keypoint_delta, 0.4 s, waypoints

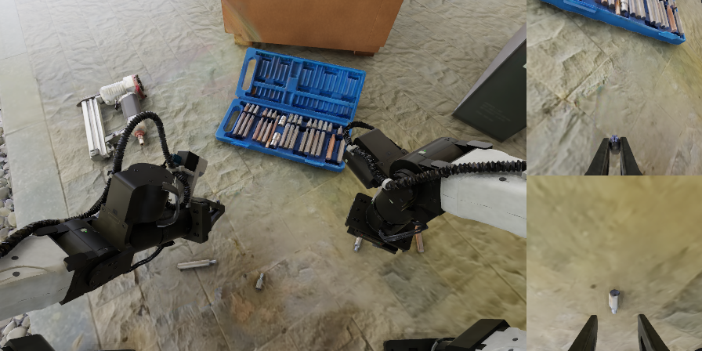R 198 507 158, 3 100 0, 88 -2 -47, 35. L -90 486 206, 55 67 50, 83 -44 -34, 10. Camera 549, 0 87 50, 100 0 0

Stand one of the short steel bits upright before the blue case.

R488487490497501485515495564 L554485534511451530531433534
